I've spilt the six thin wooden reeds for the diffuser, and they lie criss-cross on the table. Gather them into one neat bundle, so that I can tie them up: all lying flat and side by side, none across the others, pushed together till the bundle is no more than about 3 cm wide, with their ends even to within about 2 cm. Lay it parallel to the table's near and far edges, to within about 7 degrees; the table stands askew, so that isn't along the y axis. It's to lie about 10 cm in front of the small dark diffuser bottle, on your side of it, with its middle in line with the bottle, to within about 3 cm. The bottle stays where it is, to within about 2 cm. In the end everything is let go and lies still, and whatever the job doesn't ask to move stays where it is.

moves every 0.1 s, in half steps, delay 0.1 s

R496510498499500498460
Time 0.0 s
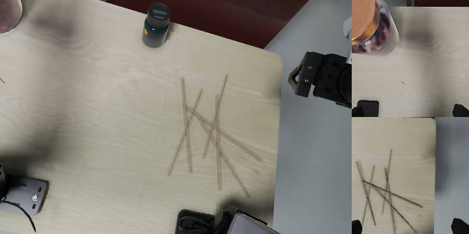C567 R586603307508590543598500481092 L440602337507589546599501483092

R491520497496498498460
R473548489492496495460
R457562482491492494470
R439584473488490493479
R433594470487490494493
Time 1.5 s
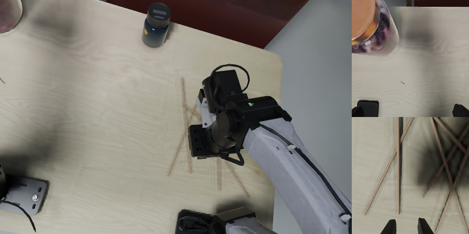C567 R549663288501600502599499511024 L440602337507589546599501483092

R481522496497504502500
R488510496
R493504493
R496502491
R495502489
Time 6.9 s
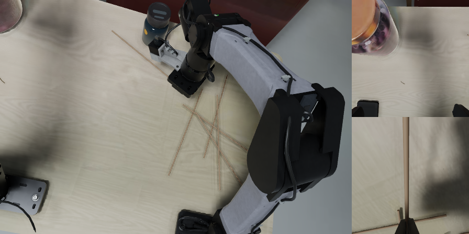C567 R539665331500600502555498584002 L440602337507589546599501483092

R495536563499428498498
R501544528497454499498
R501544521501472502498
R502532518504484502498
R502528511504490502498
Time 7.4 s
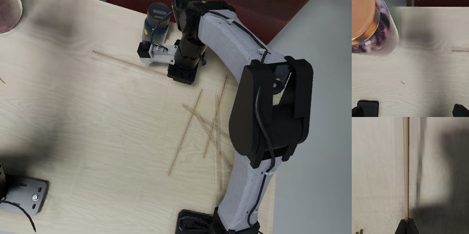C567 R538673339501600499523501597002 L440602337507589546599501483092

R502522506501494502498
R502516506
R501510509
R503506508
R503506508
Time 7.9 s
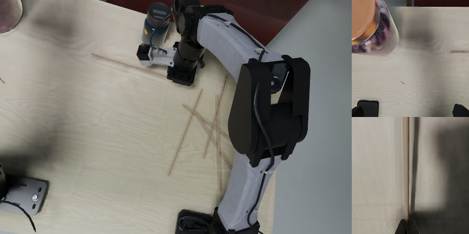C567 R538675340501600500521500598002 L440602337507589546599501483092

R502506506
R502504503
hold
hold
hold
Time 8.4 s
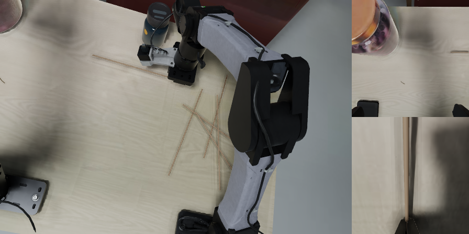C567 R538676340500600500519500598002 L440602337507589546599501483092

hold
R500498500500500500514
R500498500500500500507
hold
hold
hold
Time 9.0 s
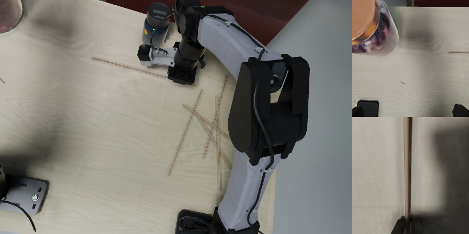C567 R538676340500600500519500598008 L440602337507589546599501483092

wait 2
R500482500
R500466500
R506444487500508500500
R511424476500516500500
R527418439500540500513
R539408410503562501513
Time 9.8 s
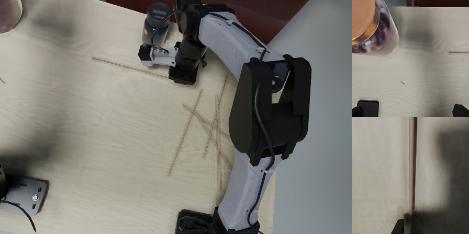C567 R539674339500600498522502598011 L440602337507589546599501483092

R555426371503586501508
R561450352500602500500
R565472348500612500500
R564480356503618501500
R562490364507620500500
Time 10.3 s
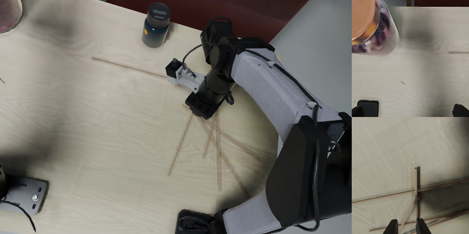C567 R551665311501600495567504575020 L440602337507589546599501483092

R561498370511620498500
R554514381511612498500
R550524393508602497500
R536522427508578497500
R524516453508558497500
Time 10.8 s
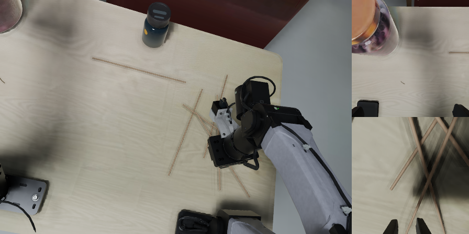C567 R563667282499600495599502516020 L440602337507589546599501483092

R512506482508534497500
R508500497508522497500
R503496505508512497500
R502496506508510497500
R502496503508508497500
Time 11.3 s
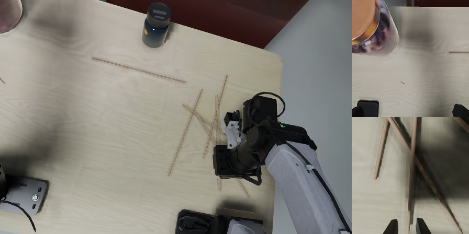C567 R565669277499600495600501500020 L440602337507589546599501483092

R502496503508506497500
R502498503506504498500
hold
hold
hold
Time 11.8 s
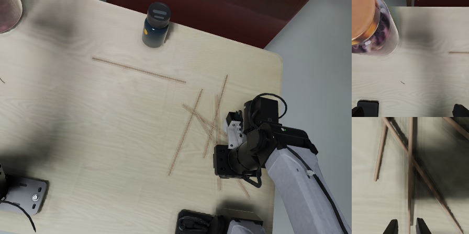C567 R565669278499600498600501497020 L440602337507589546599501483092

hold
hold
R503512505502500499500
R507524510506500498500
R505534508
R504536507
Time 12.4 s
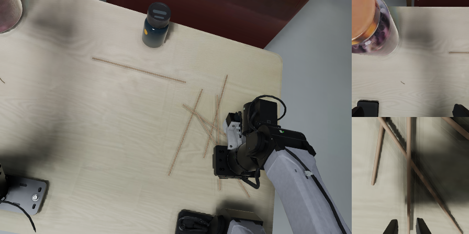C567 R566671278499600500600501496020 L440602337507589546599501483092

R502530503500498500500
R501524502497498499500
R501516502
R501510502
R500506500
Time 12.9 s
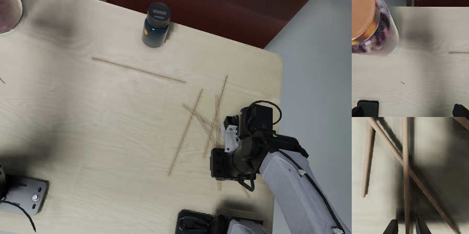C567 R566675278500600501600500495020 L440602337507589546599501483092

R501506497
R501506497496496501500
R501506497496496501500
R501504497
hold
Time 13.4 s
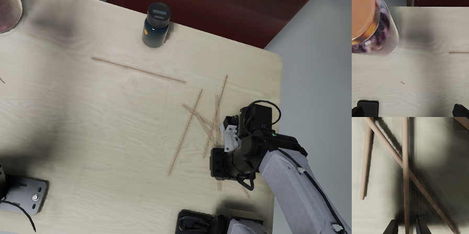C567 R566676278499600500600501495020 L440602337507589546599501483092

R500500500499498498480
R500500500499498498480
R500500500500498500492
hold
hold
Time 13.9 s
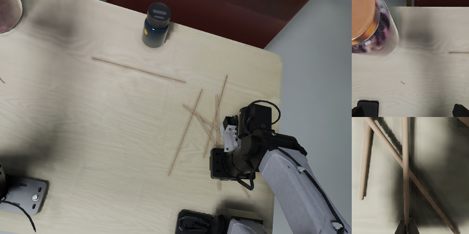C567 R566676278499600500600501496003 L440602337507589546599501483092

hold
R500482500
R500466500
R493444512500492500498
R488426525500484500498
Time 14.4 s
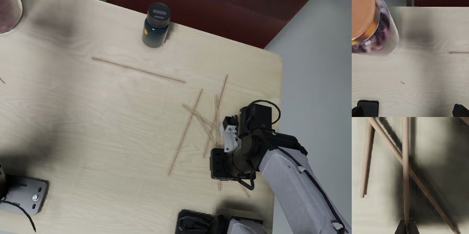C567 R566675278499600499600501496003 L440602337507589546599501483092

R471422557502462499498
R454430573499442498498
R437456598494420499498
R432474611494408499498
R427486626496400498498
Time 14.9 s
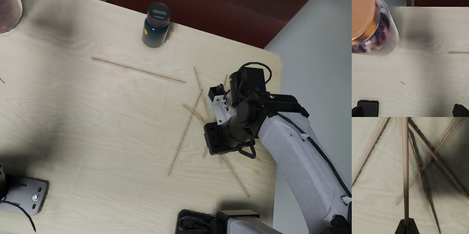C567 R558664294499600501596500528003 L440602337507589546599501483092

R426488632501394497498
R425488637503392498498
R425490637503390498498
R431496624502396499498
R438504607499402496498
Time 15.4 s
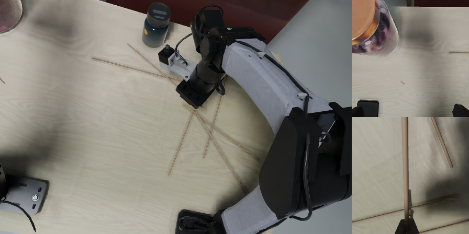C567 R543664325499600502559499581003 L440602337507589546599501483092

R457526569498424497498
R469544544497442495498
R484552515495464496498
R489550512499478498498
R490536514502488499498
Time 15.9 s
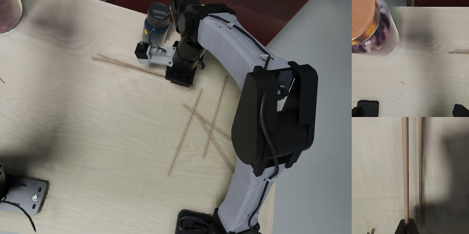C567 R536671337499600500524500597003 L440602337507589546599501483092

R495532510500494500498
R497528502
R496522498
R498514497
R498512497
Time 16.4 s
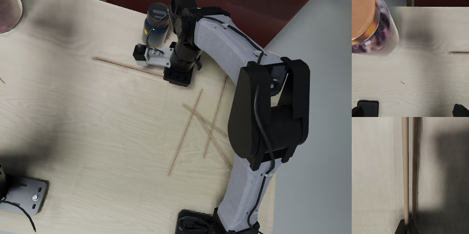C567 R535674339499600502520499598003 L440602337507589546599501483092

R497512495
R498512494
R498510494
R498508494
R498504497
hold
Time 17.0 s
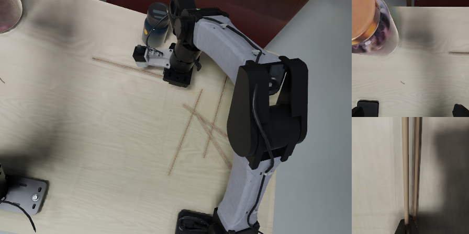C567 R535676339499600501520499598003 L440602337507589546599501483092

hold
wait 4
R500500500500500500514
R500500500500500500507
hold
hold
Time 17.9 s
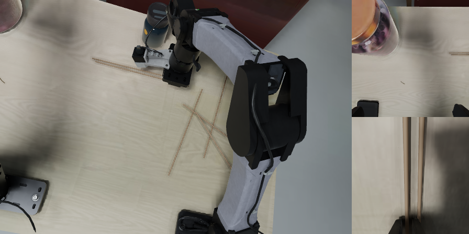C567 R535676339499600500520500598010 L440602337507589546599501483092

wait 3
R500482500
R500466500
R508444487500506500500
R518424476500512500500
R541414442503530501518
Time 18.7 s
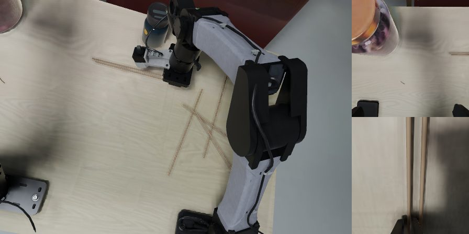C567 R535675337500600499520501598009 L440602337507589546599501483092

R566406414506546501518
R591420376507564503510
R608444362507578503500
R612474360507584503500
R605490372512586504500
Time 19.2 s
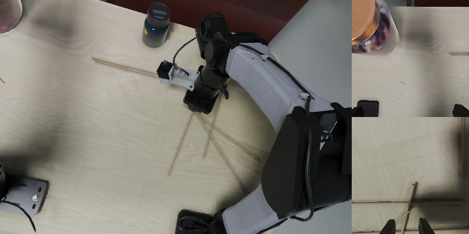C567 R550666314500600496546503589025 L440602337507589546599501483092

R594504391514580503500
R584514402514572503500
R560514435514554503500
R540510459513540501500
R518498491513524501500
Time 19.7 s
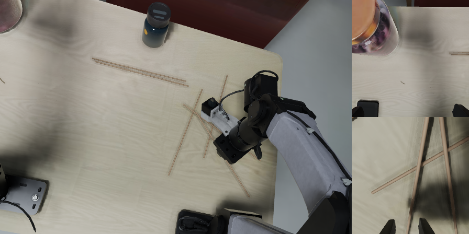C567 R568670289499600496580503560025 L440602337507589546599501483092

R509490506513514501500
R503488512513510501500
R503488512513510501500
R502488511513510501500
R501488509511510502500
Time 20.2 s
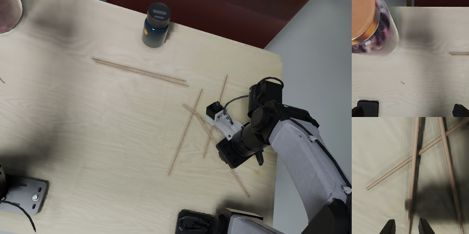C567 R569670288499600497582502557025 L440602337507589546599501483092

R500488507508508502500
R499494506506504501500
hold
hold
hold
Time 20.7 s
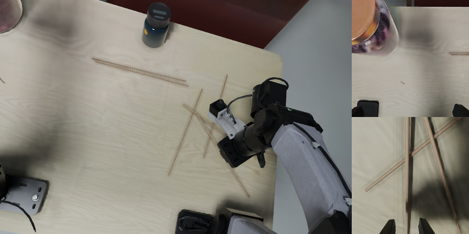C567 R569669289499600502584500554025 L440602337507589546599501483092

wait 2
R502514503
R503528508504500499500
R502540506
R502546503
R502540503498500501500
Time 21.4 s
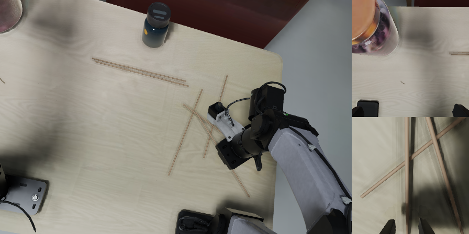C567 R569672288499600504585499553025 L440602337507589546599501483092

R501534502496500501500
R501522502
R500514500
R499510498
R499510498
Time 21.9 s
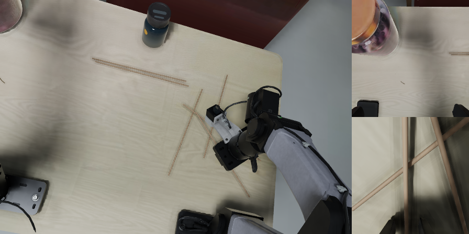C567 R569676289499600504585499553025 L440602337507589546599501483092

R498510497
R498510497
R499510496
R499510496
R498510497496498501474
R499510496496498501474
R498510494494498502490
R497510492494498502500
R497508492494498502500
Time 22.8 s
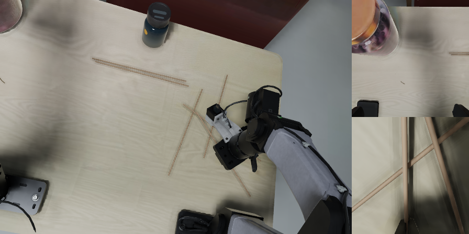C567 R569676289499600505585498553003 L440602337507589546599501483092

R497508492494498502500
R497492492494498502498
R497474492494498502498
R488454503494494502498
R477432515496488501498
R448424548497476499498
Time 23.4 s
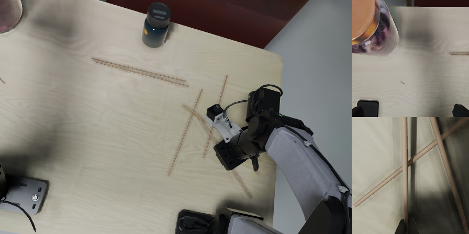C567 R569674289498600503585500553003 L440602337507589546599501483092

R420428564497466499498
R393446582493456497498
R382464589491452497498
R377480597492448495498
R379486603494448494498
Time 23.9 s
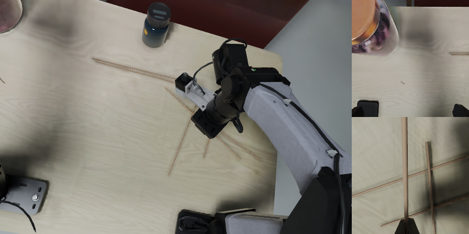C567 R550664307497600504566499575003 L440602337507589546599501483092

R380490605496446493498
R379492608496440493498
R389500594496442493498
R404506579495444492498
R433528551495454492498
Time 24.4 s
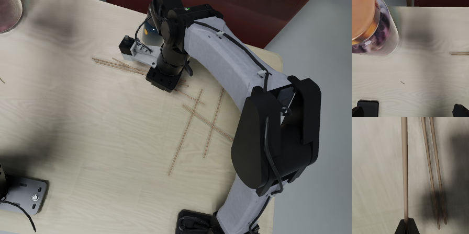C567 R523664333496600504538497593003 L440602337507589546599501483092

R453546533495464492498
R481556508493476493498
R492556503496484493498
R496542505499488496498
R499538506499490496498
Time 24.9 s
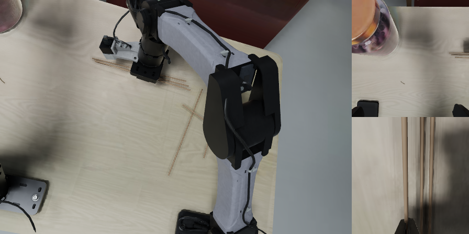C567 R516672338497600501524500597003 L440602337507589546599501483092

R501532504497490495498
R501526502497490495498
R500518500497492495498
R501512502499492496498
R501512502499492496498
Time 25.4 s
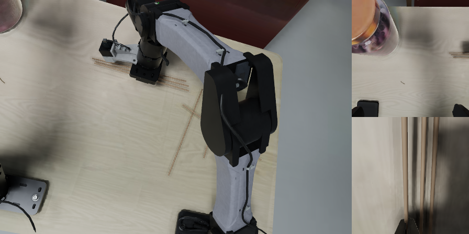C567 R516675339498600500523500597003 L440602337507589546599501483092

R501512502499492496498
R501510502499494496498
R501508502
hold
R498498504
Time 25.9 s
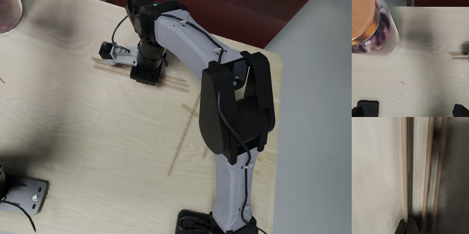C567 R516676338499600499520501598003 L440602337507589546599501483092

R498498504
R498498504
R498498504
hold
hold
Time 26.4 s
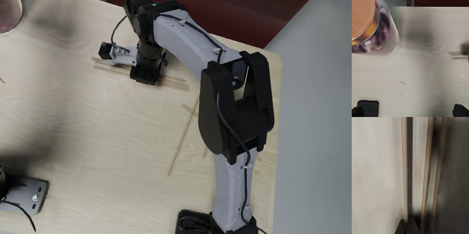C567 R516676339500600500519500598003 L440602337507589546599501483092

hold
hold
R500498500500500500514
R500498500500500500507
hold
hold
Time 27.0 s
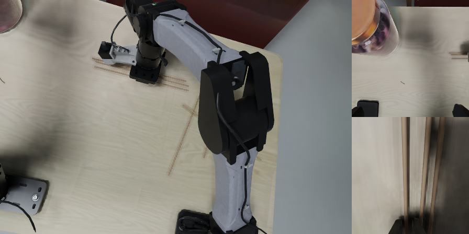C567 R516676339500600500519500598010 L440602337507589546599501483092

hold
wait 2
R499482498
R500466500
R512446490498504501500
R527434475497506499500
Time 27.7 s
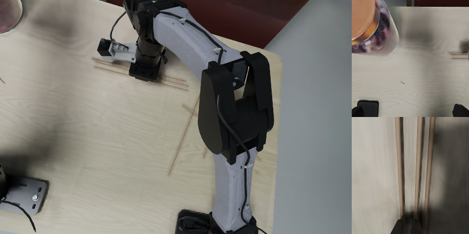C567 R515674340499600502519498598009 L440602337507589546599501483092

R563432450494512499517
R591420434498520501517
R625430414500528500510
R644448406500532500500
R646470405501534502500
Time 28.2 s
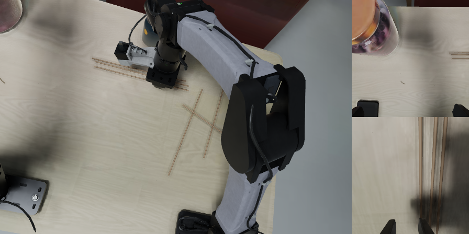C567 R528666330500600499527501596024 L440602337507589546599501483092

R641482413504532502500
R638492422508532502500
R634498427513528501500
R621512433513524501500
R610524435510520501500
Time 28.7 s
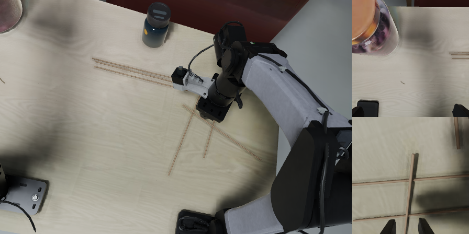C567 R557665312500600497550503586024 L440602337507589546599501483092

R580522450507512500500
R554518462507506500500
R527504483509500499500
R511496491509498499500
R506492494507498500500
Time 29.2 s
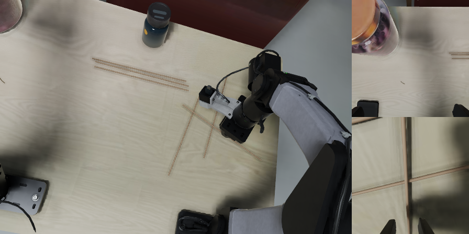C567 R571670303499600497558503582024 L440602337507589546599501483092

R505492492507500500500
R505492492507500500500
R505492490
R503494491
R501498494
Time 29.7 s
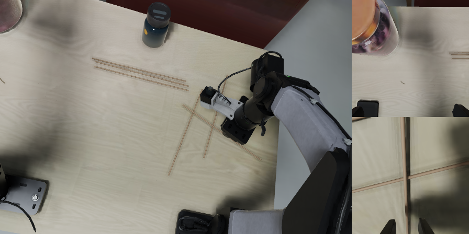C567 R571669303500600500557500582024 L440602337507589546599501483092

hold
hold
hold
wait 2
R499514506500498500500
R501528509503494501500
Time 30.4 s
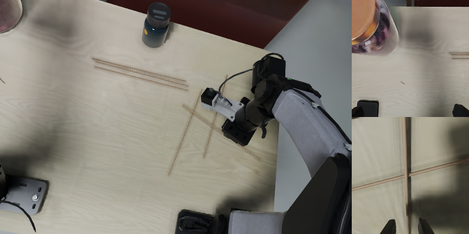C567 R571669303500600501557499582024 L440602337507589546599501483092

R500540507
R499548503
R498544501496498501500
R497538499494498502500
R498524501
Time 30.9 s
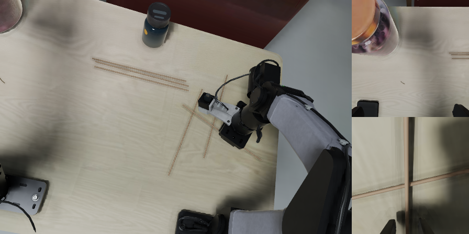C567 R572674302500600502555498583025 L440602337507589546599501483092

R497518499
R498514497
R497514495
R497514495494500502500
R497514495494500502500
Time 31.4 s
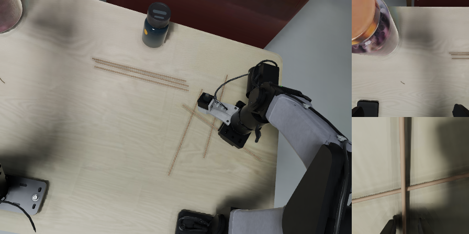C567 R572675303500600503555498584025 L440602337507589546599501483092

R497512495
R498506497
R498506497498500501475
R498506497498500501475
R496506493496500501491
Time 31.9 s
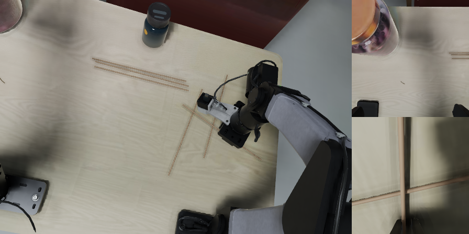C567 R572676303500600503555498584006 L440602337507589546599501483092

R496506491
R497506492
R497506492
R497488492
R497472492
R487450499494500502498
R477430508497496502498
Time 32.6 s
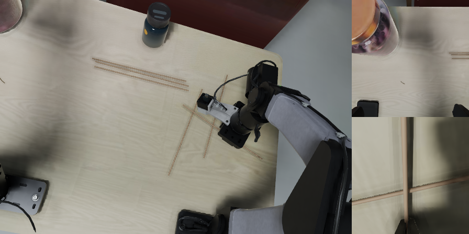C567 R572676302500600501555499584003 L440602337507589546599501483092

R447418537503490501498
R419418548503486501498
R391432559503484501498
R378452565500484500498
R372472567497484499498
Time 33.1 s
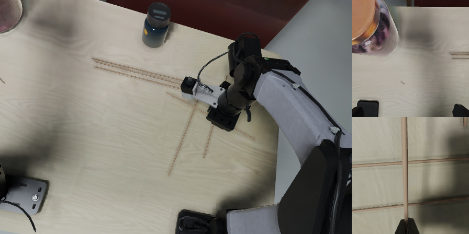C567 R558665312500600502543499591003 L440602337507589546599501483092

R370480568497484499498
R372478571500486500498
R372478574501484502498
R382484568501486502498
R392490561501486502498
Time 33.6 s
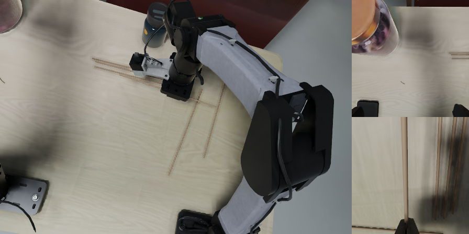C567 R530665327500600500526500597003 L440602337507589546599501483092

R422510541501492502498
R443526530503496501498
R471534514
R480534518506502501498
R485524521507504503498
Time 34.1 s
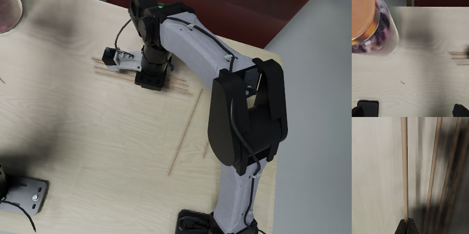C567 R518672333501600498518502598003 L440602337507589546599501483092

R490522518506504501498
R493514514506504501498
R493504512506504501498
R495496510506504501498
R495496510506504501498
